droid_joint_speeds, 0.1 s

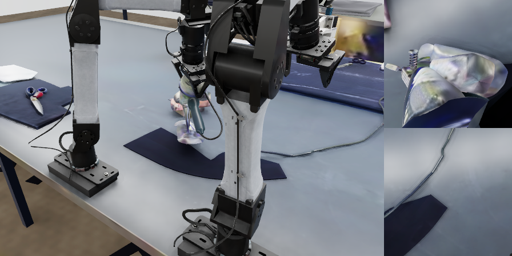R joints 4 83 98 -82 6 13, 305 -224 291, 39 -7 -92, -17 -98 0, 94. L joints -35 98 94 -83 -15 -11, 285 80 200, 19 18 -96, -39 -89 -24, 80. Camera -377 -412 535, 70 52 -50, 59 -80 0

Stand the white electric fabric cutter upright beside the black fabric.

[0.00, 0.00, 0.00, 0.00, 0.00, 0.00, 0.00, 0.32, -0.49, -0.50, 0.14, 0.07, 0.36, 0.58]
